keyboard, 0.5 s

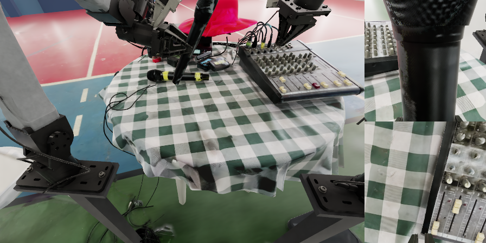R 257 158 469, -15 96 25, 95 6 32, 7. L 9 159 470, 95 23 -20, -20 -2 -98, 36. Camera 338, -3 68 73, 100 5 0

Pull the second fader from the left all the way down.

R> d19 f75 w10 k3 e6 l2 x1 L> f1 x36
